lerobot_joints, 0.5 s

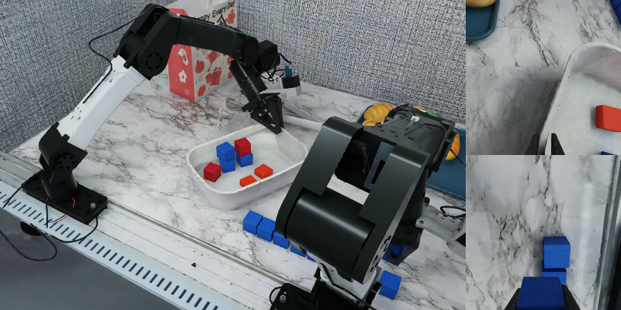R joints -10 62 40 -66 10 81, 145 -359 91, 1 -17 -99, -100 2 -1, 30. L joints -24 144 119 -59 51 62, 401 -21 64, -26 -74 -63, -96 11 26, 11. Camera -366 -326 658, 67 38 -64, 49 -87 0
{"right_j1.pos": -9.9, "right_j2.pos": 61.7, "right_j3.pos": 40.1, "right_j4.pos": -66.3, "right_j5.pos": 9.5, "right_j6.pos": 81.1, "right_grip.pos": 31, "left_j1.pos": -24.3, "left_j2.pos": 143.6, "left_j3.pos": 118.8, "left_j4.pos": -58.8, "left_j5.pos": 51.2, "left_j6.pos": 62.0, "left_grip.pos": 12}

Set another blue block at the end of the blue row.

{"right_j1.pos": -9.8, "right_j2.pos": 61.1, "right_j3.pos": 37.0, "right_j4.pos": -63.6, "right_j5.pos": 11.5, "right_j6.pos": 80.1, "right_grip.pos": 15, "left_j1.pos": -24.3, "left_j2.pos": 143.6, "left_j3.pos": 118.8, "left_j4.pos": -58.8, "left_j5.pos": 51.2, "left_j6.pos": 62.0, "left_grip.pos": 2}
